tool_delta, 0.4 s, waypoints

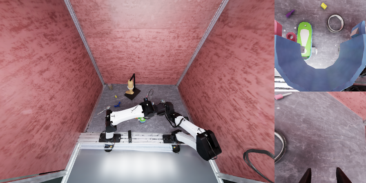R 312 754 441, 7 56 83, 85 -47 24, 36. L 104 622 290, 11 89 45, 97 -19 16, 14. Camera 873, 1 77 64, 100 -1 0

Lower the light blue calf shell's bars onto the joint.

R503502500499501500501 L479487517514506514486
